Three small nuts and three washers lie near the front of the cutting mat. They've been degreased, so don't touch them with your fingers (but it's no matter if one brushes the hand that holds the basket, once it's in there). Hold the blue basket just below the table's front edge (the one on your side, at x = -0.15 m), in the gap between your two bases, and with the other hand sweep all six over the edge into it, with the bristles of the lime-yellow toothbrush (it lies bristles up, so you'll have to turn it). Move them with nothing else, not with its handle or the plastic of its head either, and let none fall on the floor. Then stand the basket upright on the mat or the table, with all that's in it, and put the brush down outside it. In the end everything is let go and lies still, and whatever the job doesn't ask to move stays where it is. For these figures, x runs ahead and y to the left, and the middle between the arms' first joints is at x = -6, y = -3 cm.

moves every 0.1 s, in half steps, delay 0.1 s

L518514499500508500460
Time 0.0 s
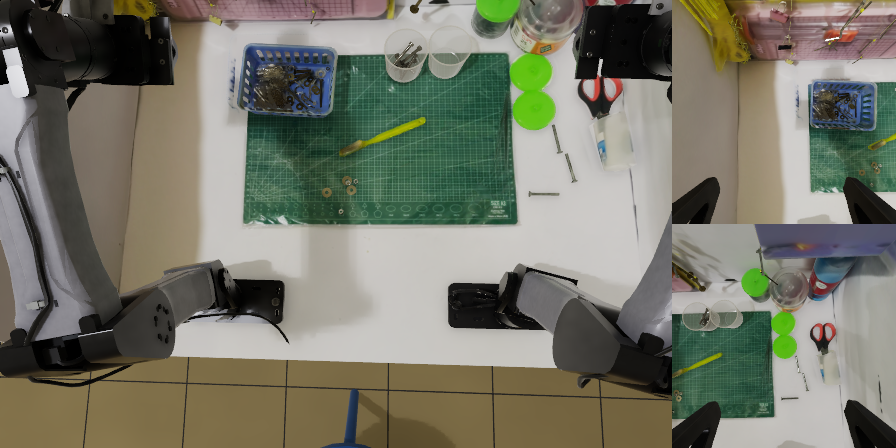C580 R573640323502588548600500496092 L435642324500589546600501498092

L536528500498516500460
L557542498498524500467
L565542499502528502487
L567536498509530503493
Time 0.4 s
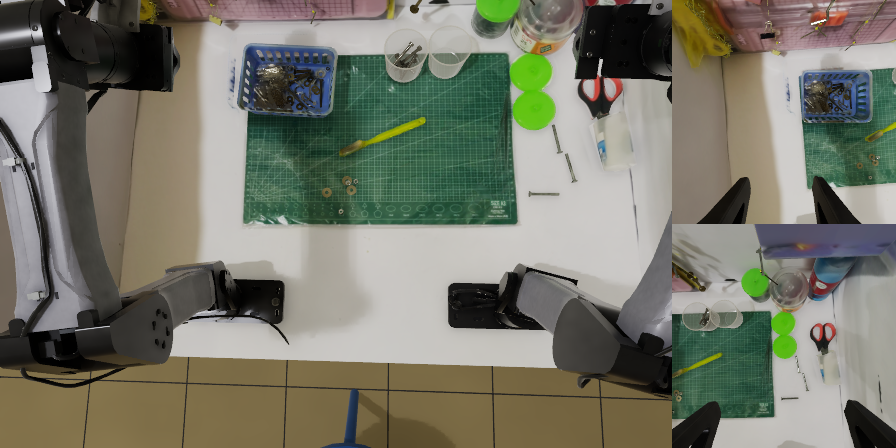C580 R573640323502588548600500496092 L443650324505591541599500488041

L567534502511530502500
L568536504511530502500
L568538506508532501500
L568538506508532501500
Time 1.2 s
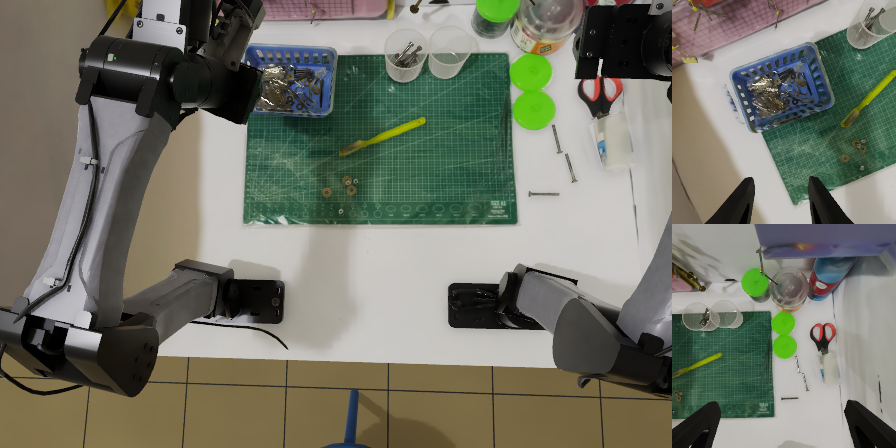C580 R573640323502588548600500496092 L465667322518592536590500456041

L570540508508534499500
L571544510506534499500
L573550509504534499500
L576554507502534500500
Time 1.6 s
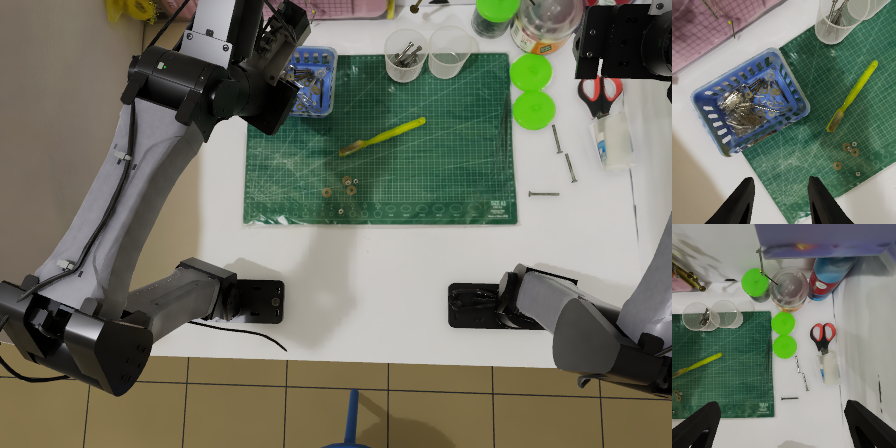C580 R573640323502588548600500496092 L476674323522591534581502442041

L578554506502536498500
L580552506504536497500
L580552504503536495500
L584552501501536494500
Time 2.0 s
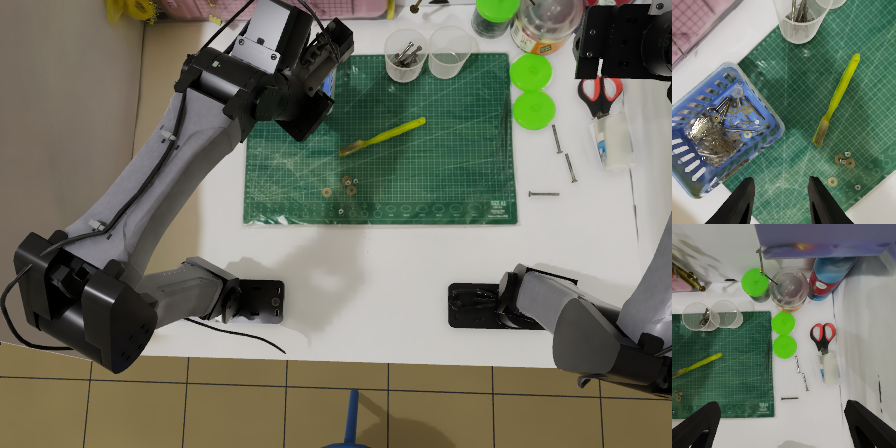C580 R573640323502588548600500496092 L487683323526592529570503429041

L584552501499536494500
L585552499499538494500
L581550496499538494500
L562534495501528492500
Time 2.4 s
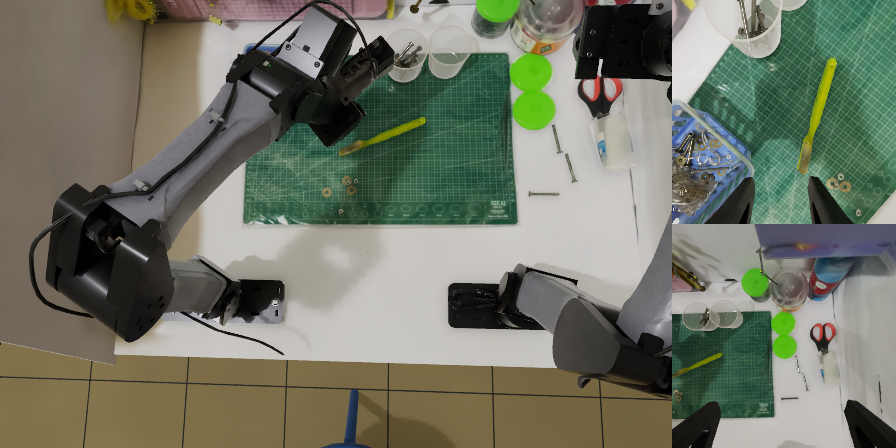C580 R573640323502588548600500496092 L498692323529593524558503418041

L554528496501526492500
L550524497499524492500
L550528493497524494500
L545526492497522494500
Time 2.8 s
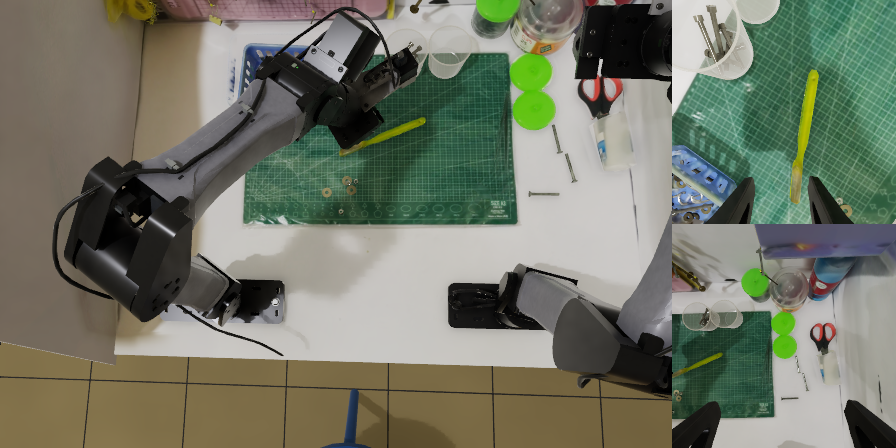C580 R573640323502588548600500496092 L504698323531593520550502413041

L540510495499518492500
L536504500501516492500
L535504500499514492500
L536504498499514494500
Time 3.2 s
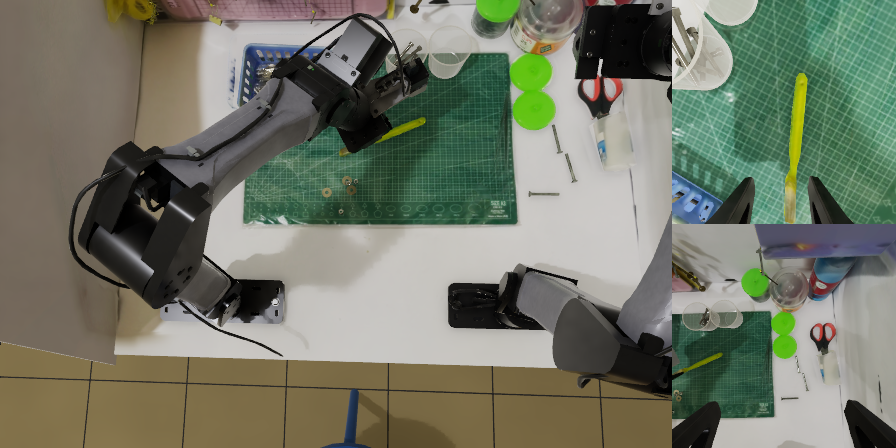C580 R573640323502588548600500496092 L506700323532593519545502411041

L536502498499514492500
L538498499501514492500
L537496504501514492500
L533492504501512492500
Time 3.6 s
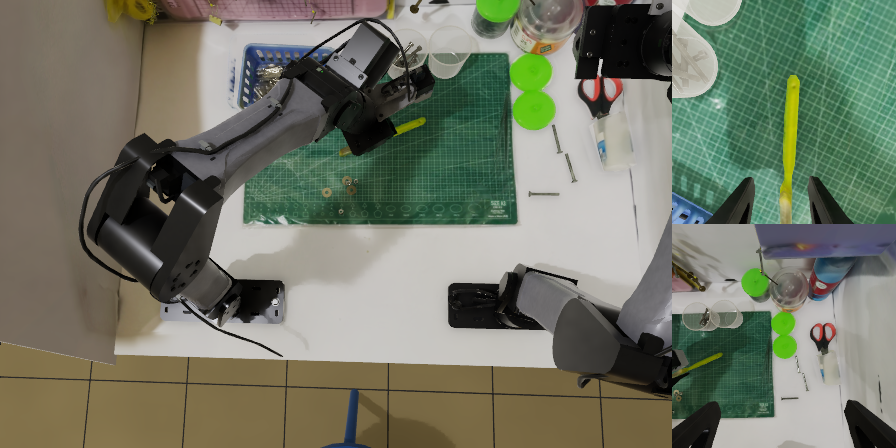C580 R573640323502588548600500496092 L508703322532593517542502409041

L529490503501510492500
L525488502500508490500
L525488502500508490500
L522488500499508492500
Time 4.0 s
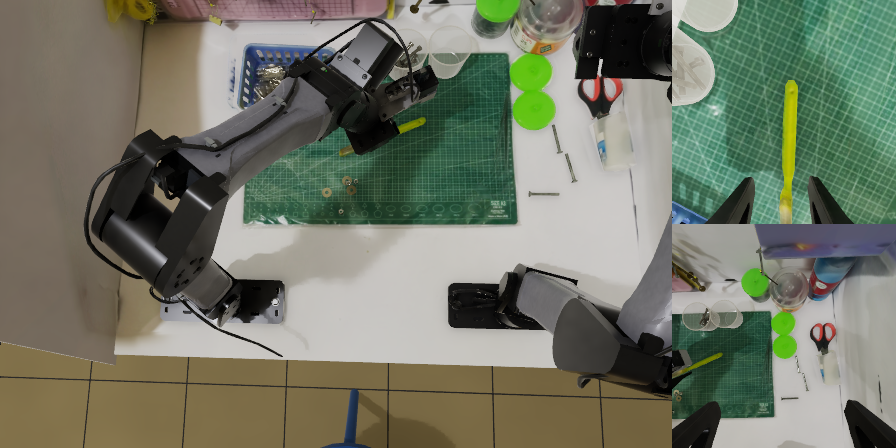C580 R573640323502588548600500496092 L509703323533593517541502409041

L522488500499506492500
L518490501499506494500
L512496498
L506500497
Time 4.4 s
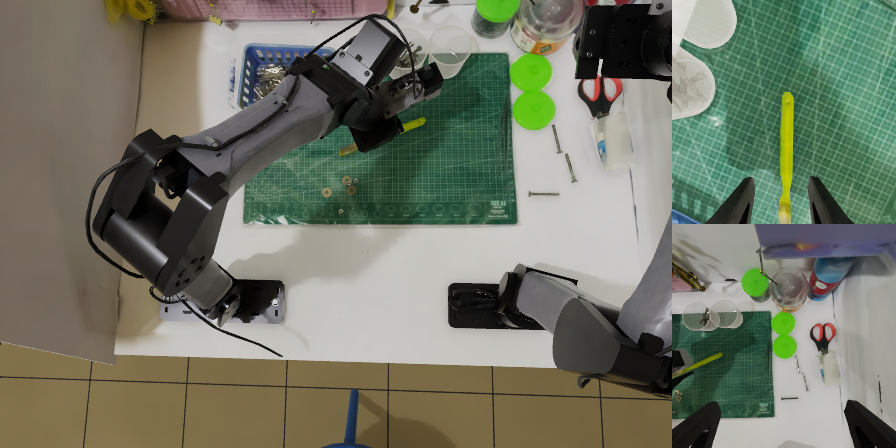C580 R573640323502588548600500496092 L512701323536592516539501408041

hold
hold
hold
hold
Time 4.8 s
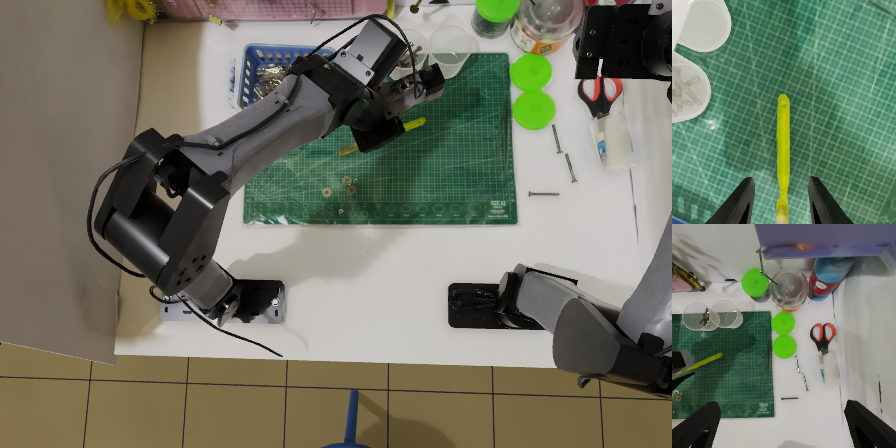C580 R573640323502588548600500496092 L512702323537592515538500408041

L511514504
L522528508498498500500
L524532510
L522530512
L519520513501496496500
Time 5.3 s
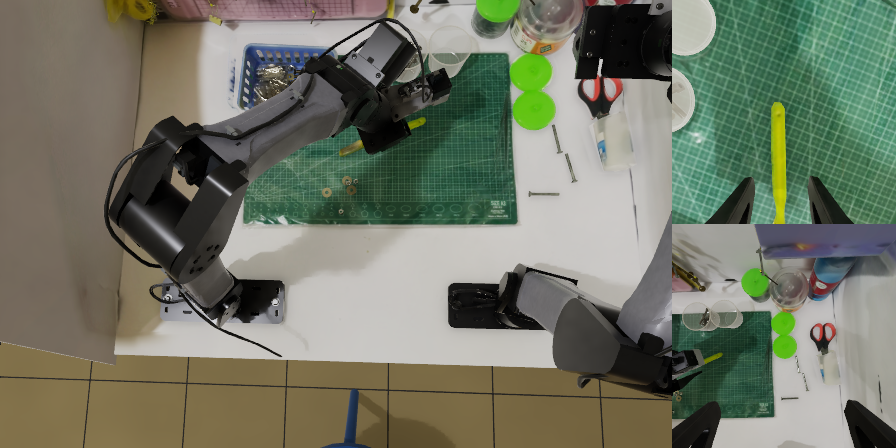C580 R573640323502588548600500496092 L515707323535593513536499407041

L517514515501494496500
L515512514501494496500
L512512510501494496500
L512514508502494498500
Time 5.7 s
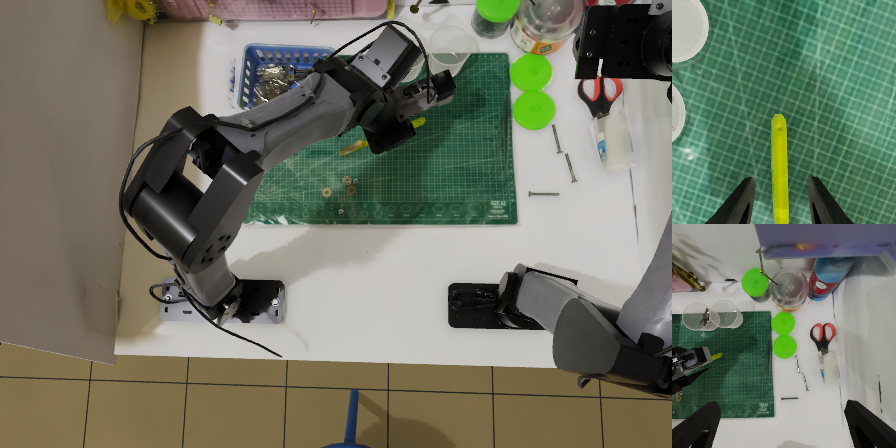C580 R573640323502588548600500496092 L517709324536592513536499407041

L511516506500494498500
L507518505500494498500
L505512505500492498500
L503506506500492498500
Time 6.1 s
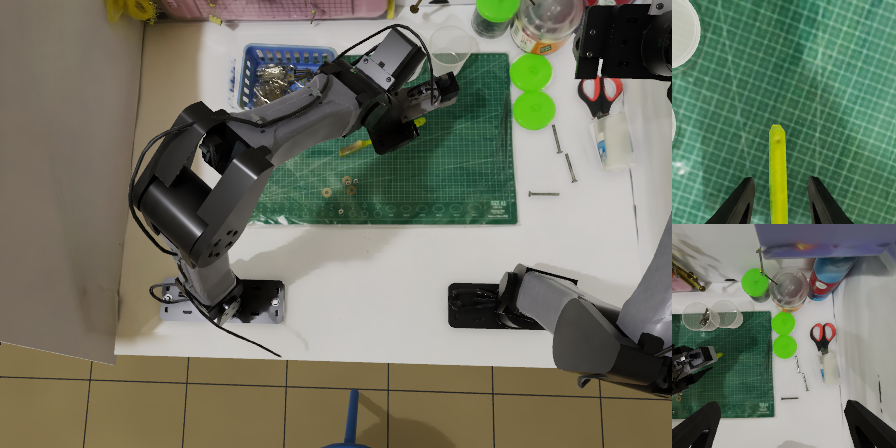C580 R573640323502588548600500496092 L518711325537592514535500407041

L501504504500492500500
L498506502498494500500
L496506503498494500500
L496504503498494500500
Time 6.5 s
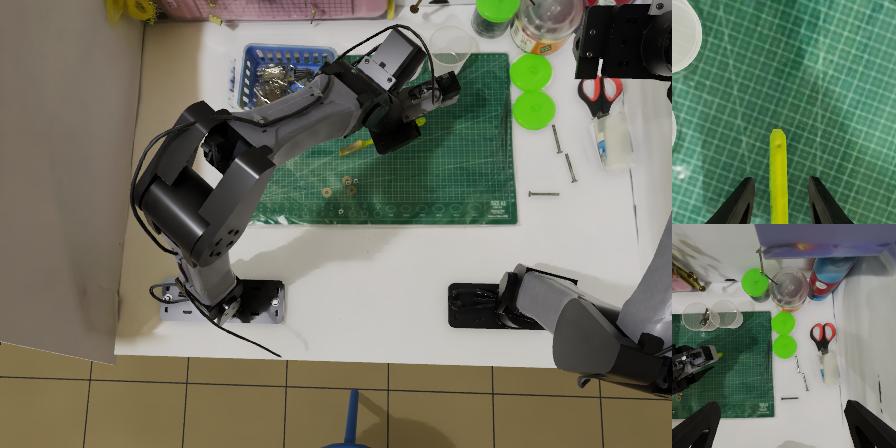C580 R573640323502588548600500496092 L519712325537592514536499407041

L496502503
L496502503
L496502503
hold
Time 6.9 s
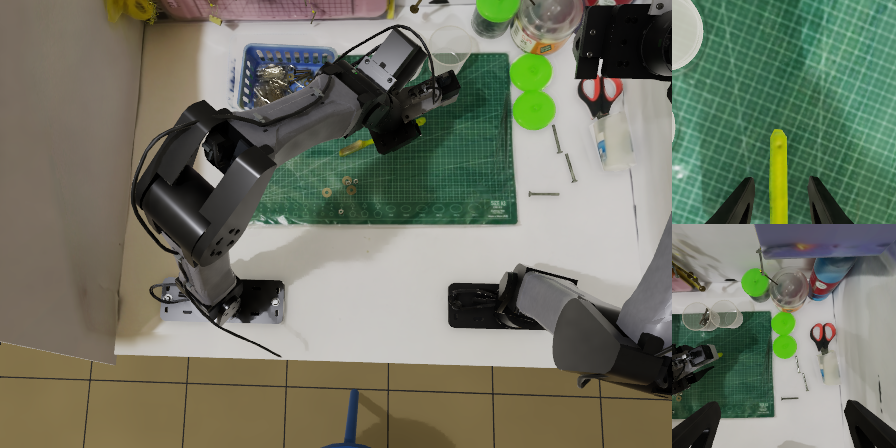C580 R573640323502588548600500496092 L519712325537592514538499407041

hold
R489506506508488501460 L498502500500500500460
R476512512516476499460 L498504500500500500460
R463514519524464500467 L498504498500500500482
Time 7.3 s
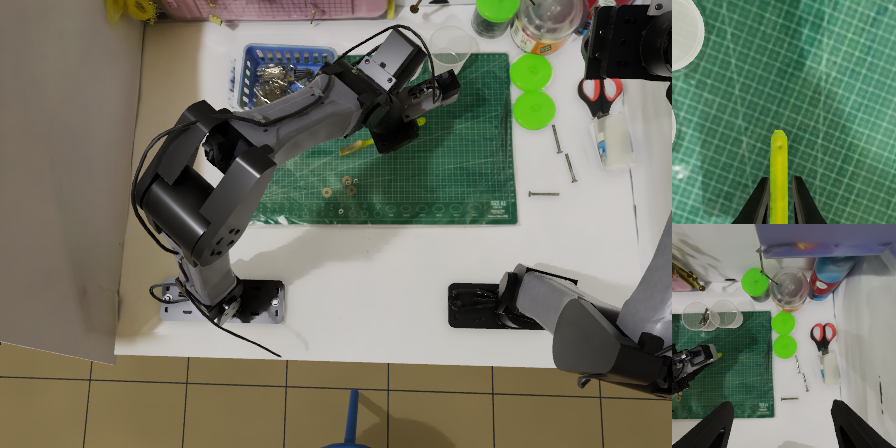C580 R573643323500588548600501498052 L519712325537592514538499407012

R456504524535456500487 L497504496500500502488
R451494531540450499494 L497482496500500502488
R447492534542448499500 L498458498500500502488
R447492534544446496500 L496430499500496500490
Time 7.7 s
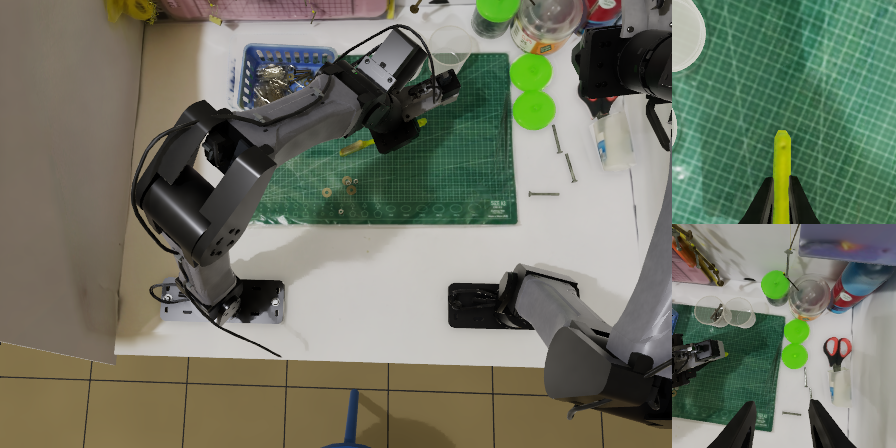C580 R567647324490582556599501517040 L519712325537592514538499407012

R445492532546446496500 L494404499499494496490
R442490530548446496500 L489400496496484487490
R442486529550446495500 L484404493492476477490
R440484527550446493500 L482424489488468468490
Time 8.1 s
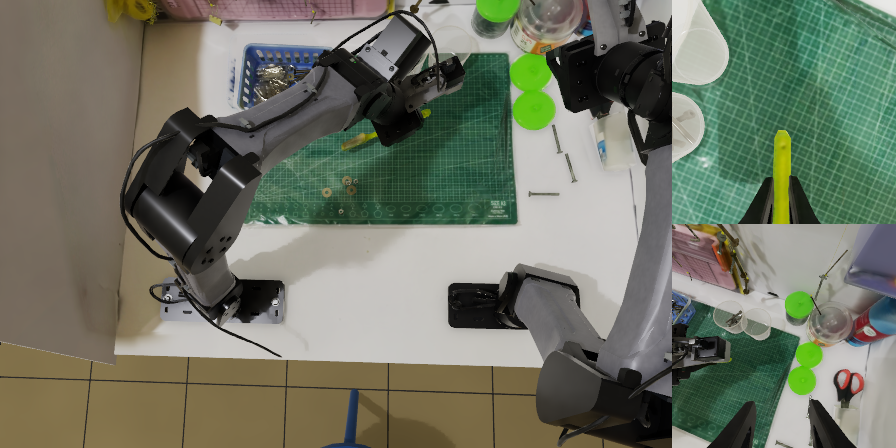C580 R561651327477573564593496538040 L520701326541590516542497410012

R439484523550446493500 L479444485484464464490
R439484521552446493500 L480460481481464461490
R440484517552446493500 L490462488482464456490
R439482513554448493500 L495454495485464452490
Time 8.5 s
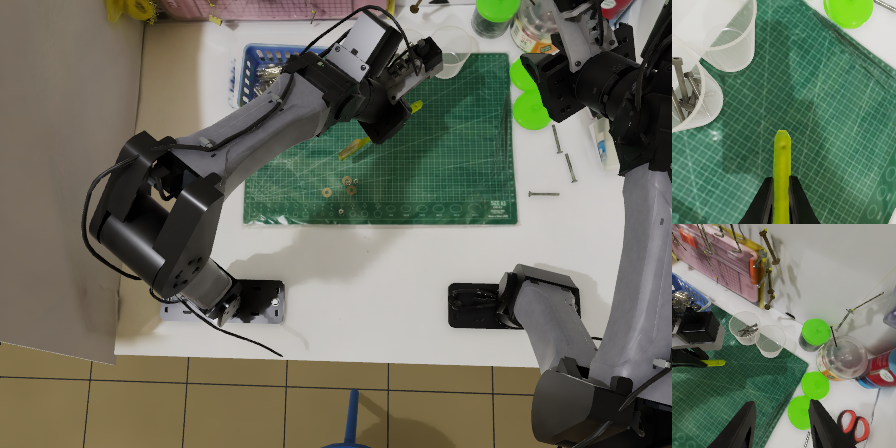C580 R554655329464562569582486555040 L516698325550585517558482420012

R437480511554448493500 L498446498487466449490
R438480507555448492500 L500442502489468449490
R438480505555448492500 L502440502489470447490
R439480501557450492500 L500442500487472448490
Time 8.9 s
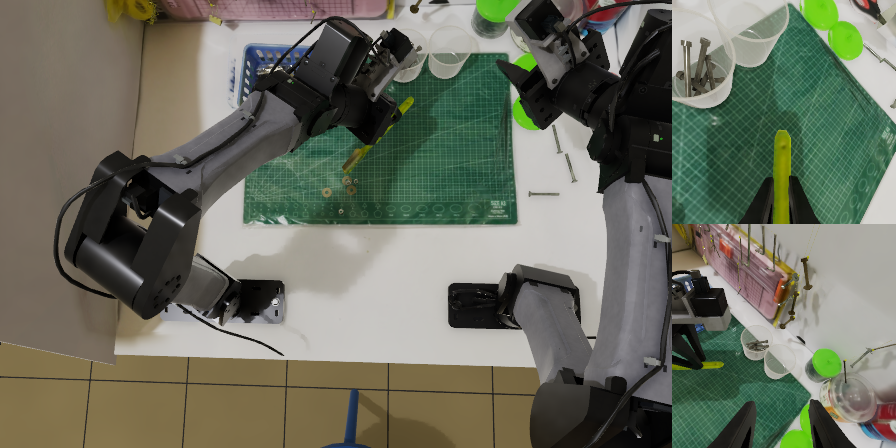C580 R547657330450551571569473568040 L514695324562575521566464434012

R439480499557450492500 L500442500486472446490
R440478494557452492500 L498438500486474446490
R442478492559452490500 L498436500486476444490
R443480488559452490500 L498432500486480444490
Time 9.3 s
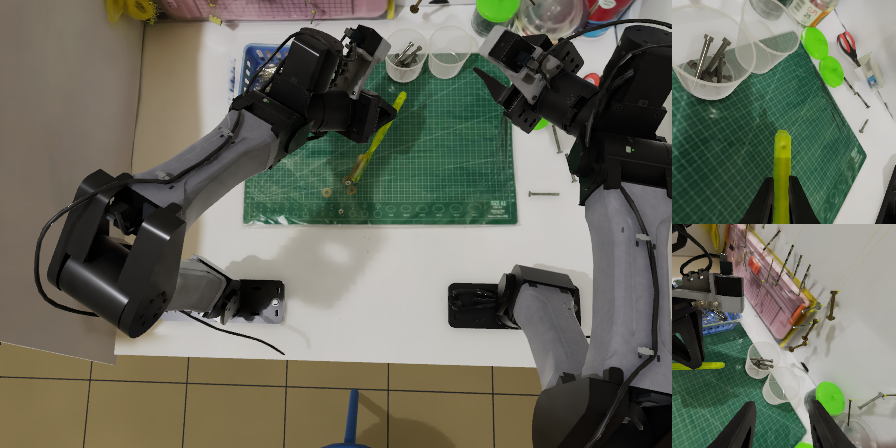C580 R539660330438539568553457573040 L512692324573563525566443451012

R443480486559454492500 L498430500486482444490
R444482483559454492500 L496430499486486442490
R444484481557454492500 L495428497486488442490
R448488481557456492500 L493426495484490442490
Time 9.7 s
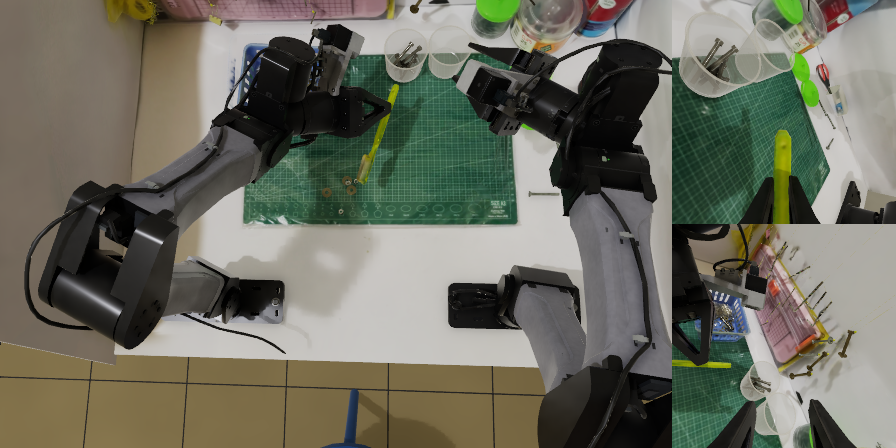C580 R532661328427527563537439570040 L510688325583548528556424467012

R448492479555456492500 L493422495484494442490
R449496475556458494500 L491418494484498442490
R450494472558458494500 L488418492484500444490
R452496470558458494500 L486422488482506446490
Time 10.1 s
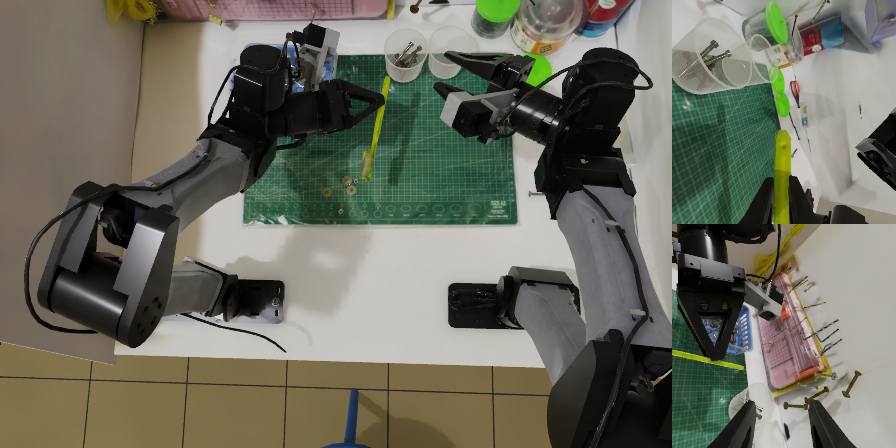C580 R526663326417517553523424560040 L508682325591530529536409482012

R452494470558458494500 L483428487478508447490
R454496468558460494500 L481434485475514452490
R455498465558460496500 L478436481472518454490
R459500463558462496500 L482440479479518463490
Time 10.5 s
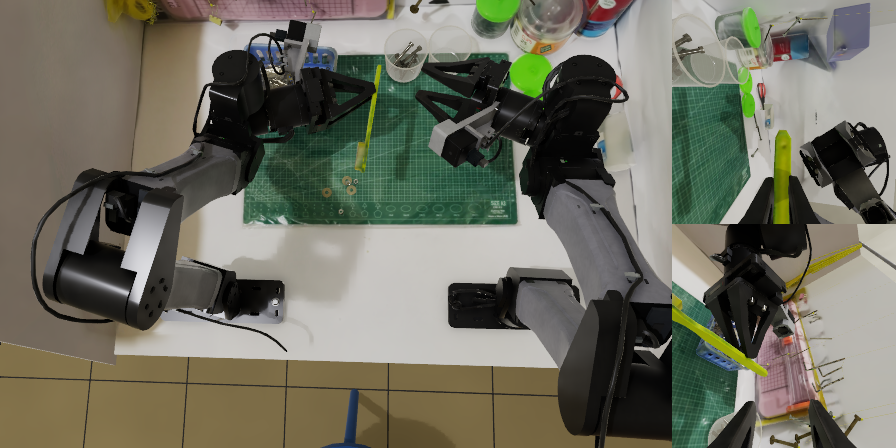C580 R519665322409509541511411544040 L505674326596512525513401497012

R461502462558462496500 L486450476487516474490
R470496469546470498500 L493466475495514485490
R474496470542474499500 L495478481500510490490
R476498470538476499500 L495490485501506496490
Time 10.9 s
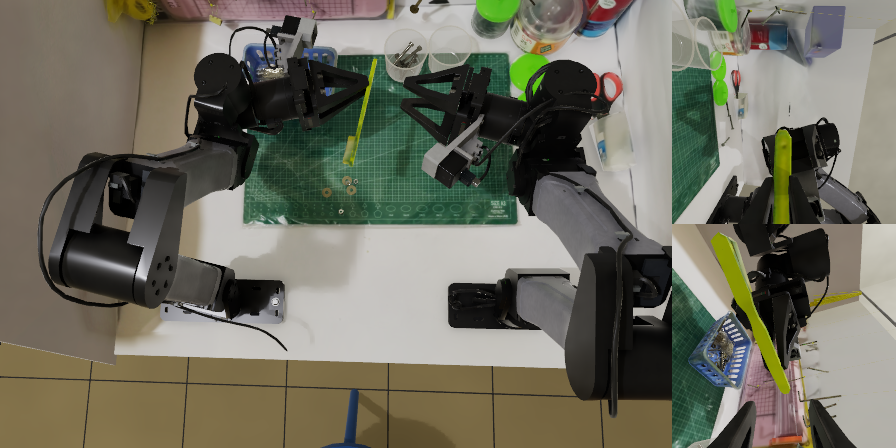C580 R515666320404503529505403525040 L504669325598503518502400503012

R476504470534476498500 L494494489
R481504473526480497500 L494494491
R483504475524482498500 L494494491
R483506475522482498500 L495494493
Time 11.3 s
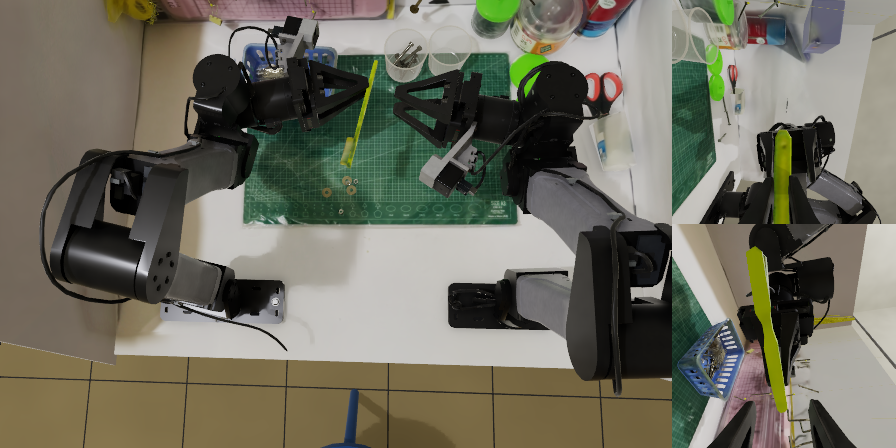C580 R512666317402500521502401512040 L503669324598502517501400504012

R482510477522482498500 L497494494
R482512477520482498500 L499492496
R486508480514486500500 L499492496
R491506483510490500500 L500492498
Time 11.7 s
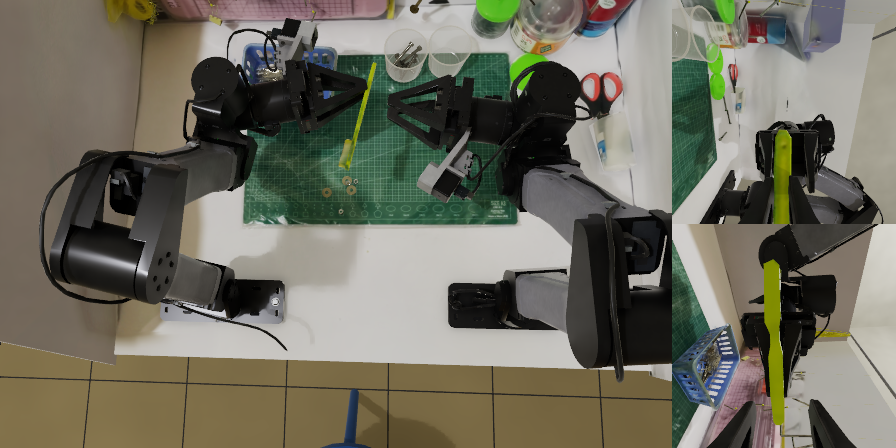C580 R510667315401500515501400503040 L503669323599502517501400504012

R496504487506492501500 L500494500
R496506489502494500500
R496506489
R496506489
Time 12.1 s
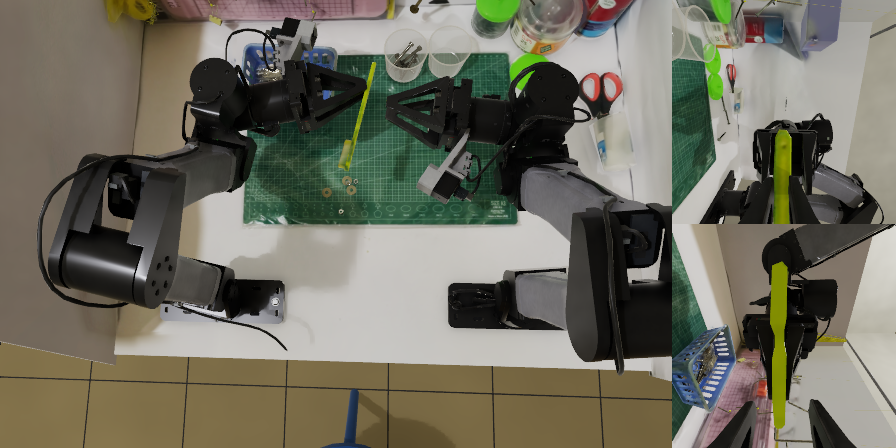C580 R510667315401499514501400500040 L503668323599501517501400503012

R496506491
R499506492
R499504496
R500504498
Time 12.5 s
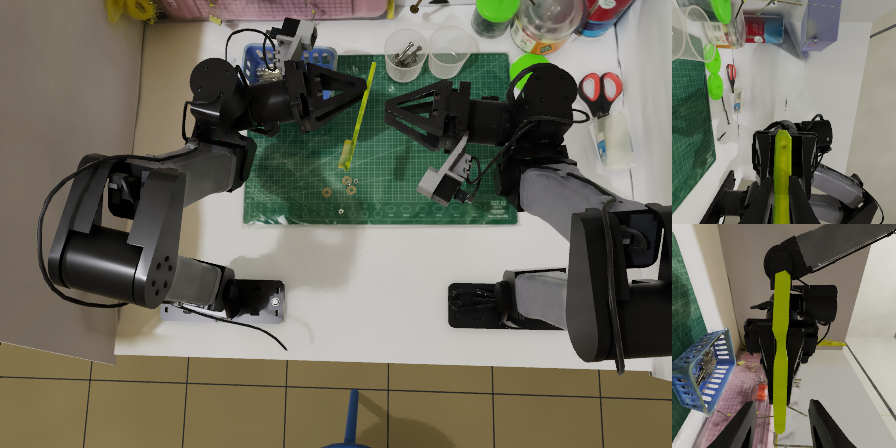C580 R510667314401499512501400499040 L503668323599501517501400503012

hold
hold
hold
hold
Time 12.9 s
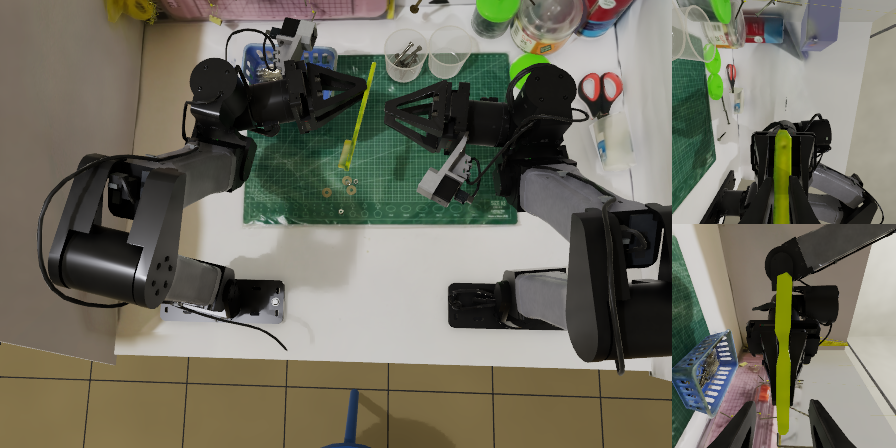C580 R510668314401499512501400501040 L503668323599501517501400503012

hold
hold
R485498495
R474498492
R468498493
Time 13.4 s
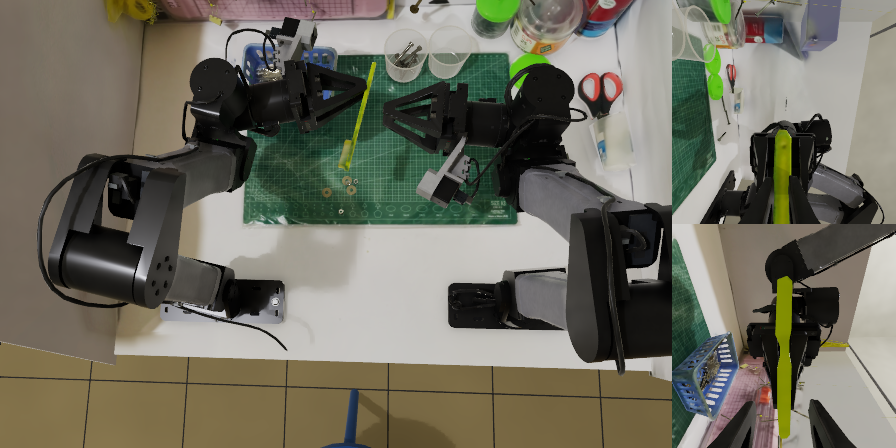C580 R507668312400500509501400502040 L503668323599501517501400503012

R474496503504506501500
R483492509504508501500
R486492513504510501500
R487492517502510502500
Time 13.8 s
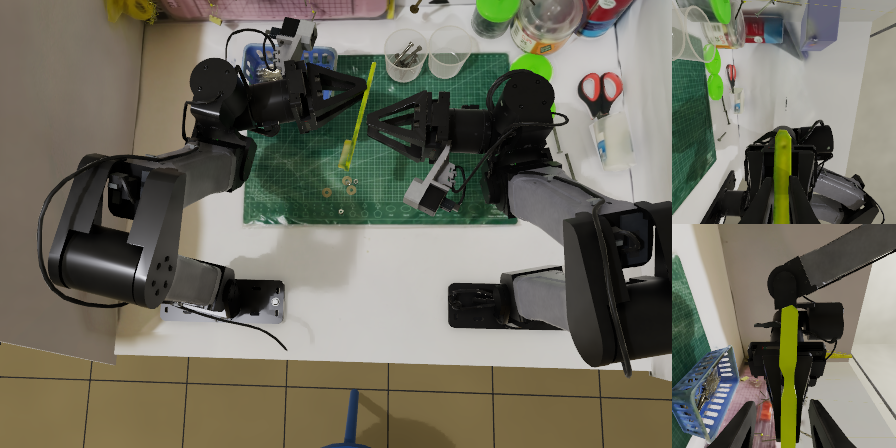C580 R503669310400500507500400502040 L503668323599501517501400502012

R484492515502510502500
R485492517504508501500
R487492519504508501500
R491492520504508501500
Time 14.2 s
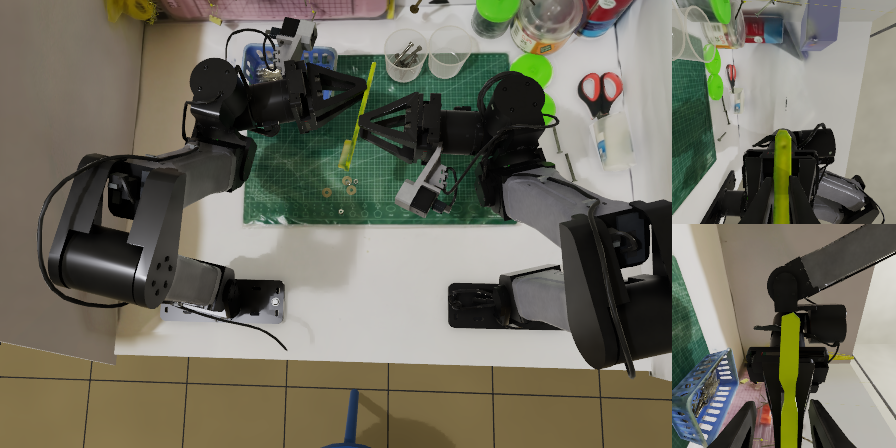C580 R501669309400500507500400502040 L503668323599501517501400502012

R496492521504508501500
R500490520505508503500
R500490520505508503500
R500490520505508503500
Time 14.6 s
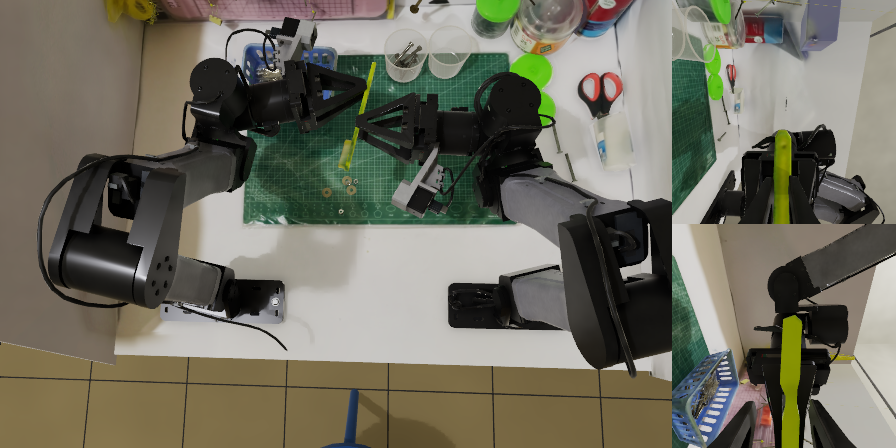C580 R500669309400500508500400502040 L503668323599501517501400502012

R499490518502508502500
R501490516502506502500
R500490512
R499490508
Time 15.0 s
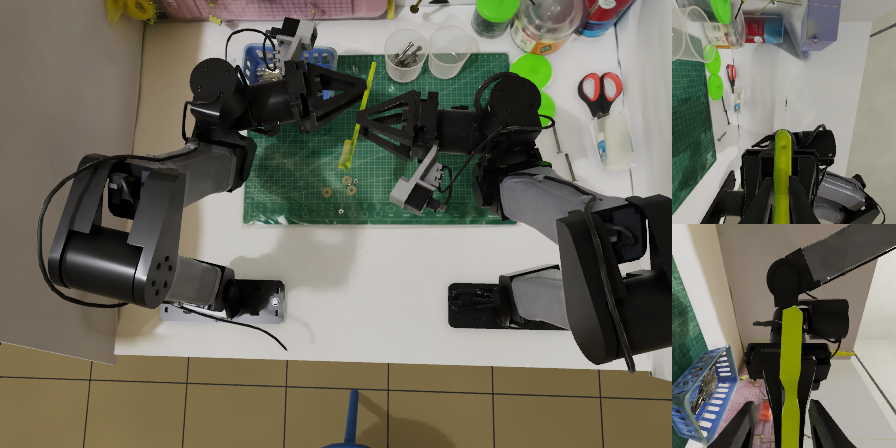C580 R500669311401500511500400502040 L503668323599501517501400502012

R499492506
R499494504
hold
hold
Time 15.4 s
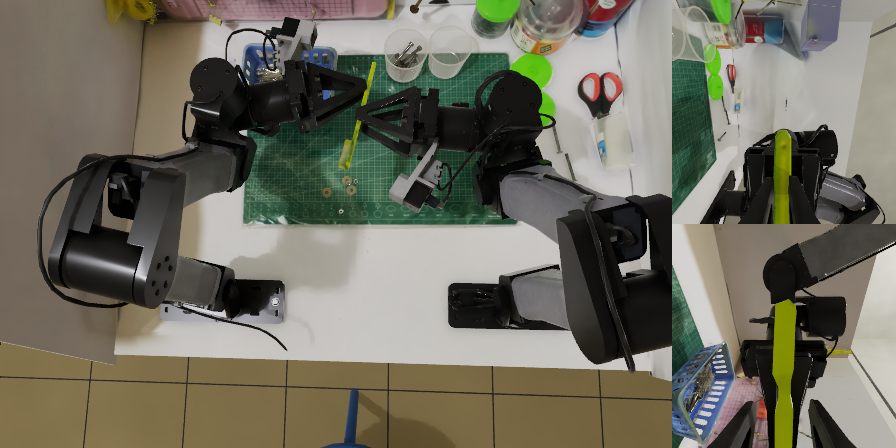C580 R500668312401499511501400501040 L503668323599502517501400503012

hold
R500502500500500500460
R500502500500500500460
R500500500500500500483
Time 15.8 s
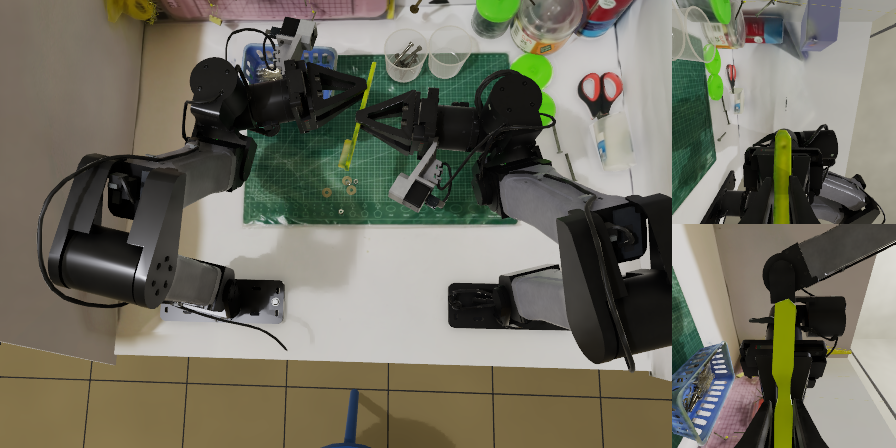C580 R500668312401499511501400501013 L503668323599502517501400502012

R500500500500500500488
R500500500500500500488
R500500500500500500488
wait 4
L500500500500500500524
L500500500500500500524
L500500500500500500519
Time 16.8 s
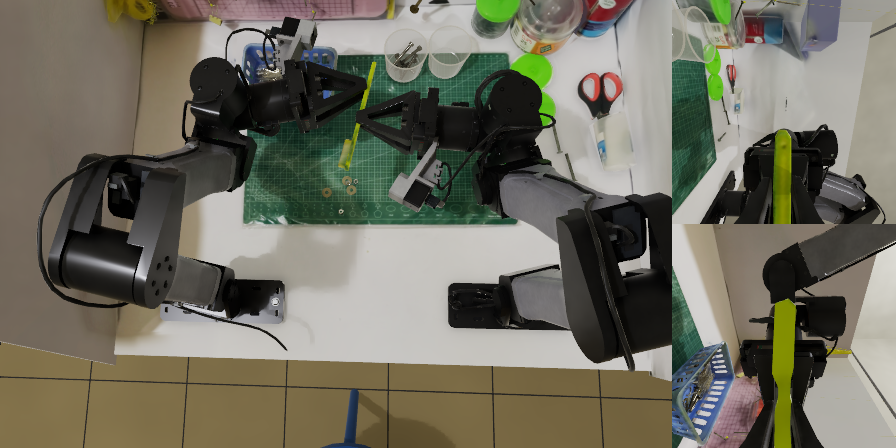C580 R500668312401499511501400501013 L503668323599502517501400502034

hold
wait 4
R518502497 L475502496502498502500
R534502496498502500490 L450504493507496503500
R540510497489508498490 L446510493518490509500
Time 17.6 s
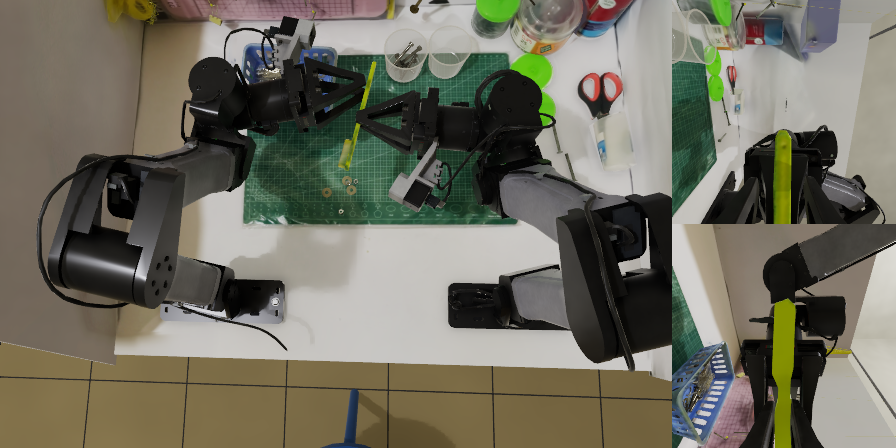C580 R502668313401499513501400501013 L500667325598501520501400501035

R541516493479512496490 L461522487525486518500
R532526484468512493490 L476536482529486525500
R527538483462514492490 L480546489530482529500
R527550489456518492490 L477556498528480534500
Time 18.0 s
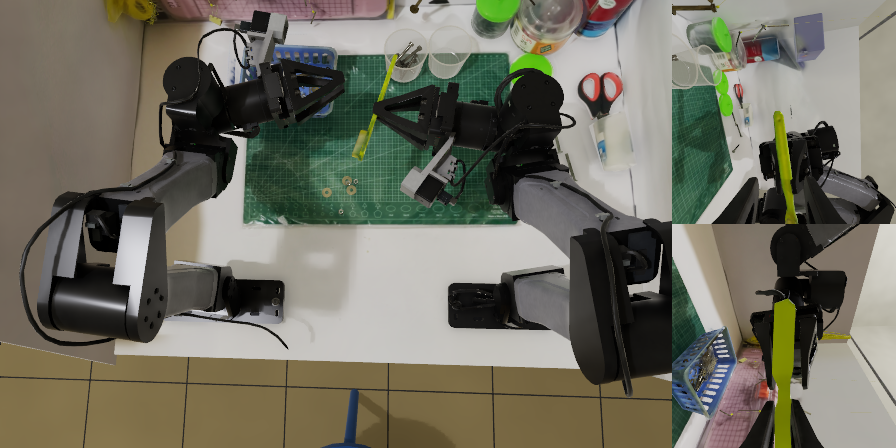C580 R507667314402501520500400506013 L495665324596505527510402482035

R527556491454522490490 L474562503527476538500
R527556493454524490490 L472564505526478542500
R527556493454526490490 L472562503526480546500
R529560493453526488490 L472562503525484548500
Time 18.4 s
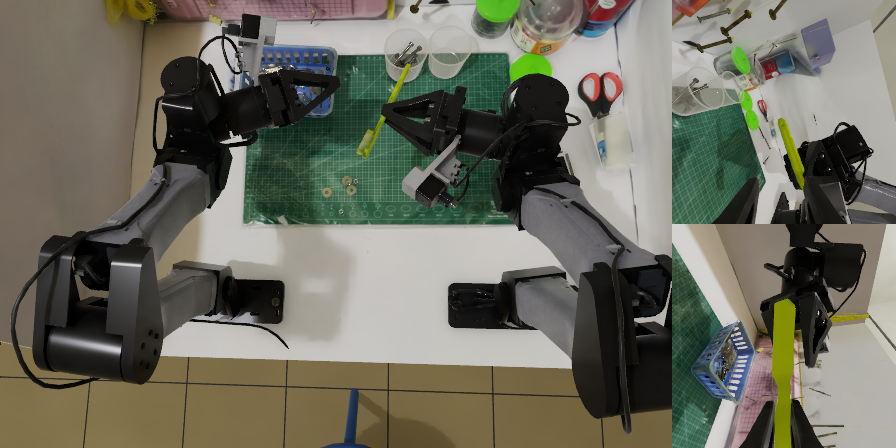C580 R510670315405509530498402522013 L492670325591515538528410468035

R531560492451526488490 L472558503525486550500
R532560488451526486490 L474548505526492552500
R532560488451524486490 L475538507527494552500
R532556486453524486490 L477534506528498554500
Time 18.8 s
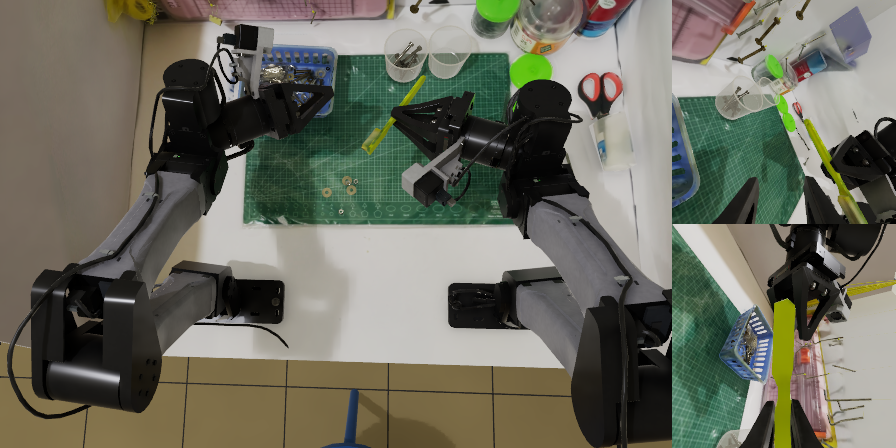C580 R513676315410520539496408539013 L488676326583530546550424459035

R532552488455524486490 L476536502526502554500
R532544488459524485490 L478536500522506555500
R533538490461522485490 L479534498522508555500
R532536488461522485490 L479532496520512555500
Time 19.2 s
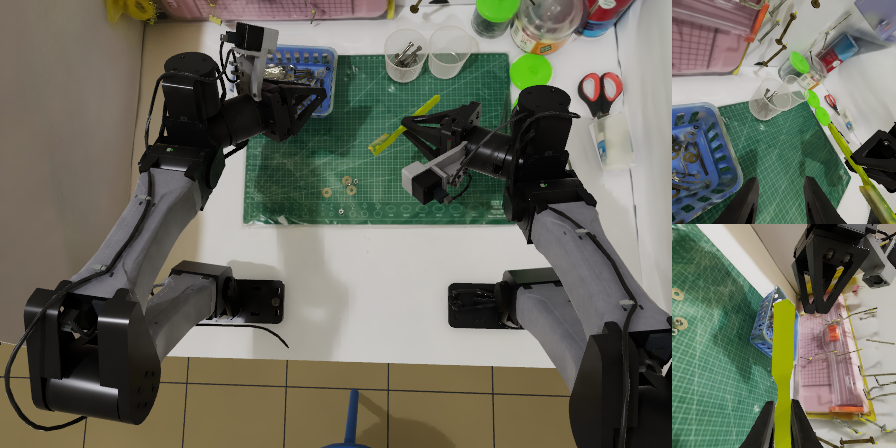C580 R517682315417535544494417555013 L485679327574544550567445450035

R534536486461522485490 L481530493520514555500
R533536482461522485490 L479528496518516556500
R535534482461522485490 L479528494516518556500
R535534480462522482490 L479528494514520556500
